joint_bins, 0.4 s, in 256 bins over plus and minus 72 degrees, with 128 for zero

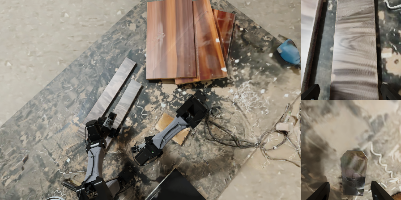R joints 88 110 74 -51 0 32, 8 40 33, 0 4 -100, 82 -57 -3, 62. L joints -27 90 40 -9 24 39, 272 105 40, 23 -56 -80, -95 -30 -6, 91. Camera 61 -2 1062, 14 -14 -98, -72 -69 0

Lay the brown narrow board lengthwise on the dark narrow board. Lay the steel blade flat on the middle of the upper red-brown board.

128 135 128 128 128 128 171 129 136 129 127 129 129 255
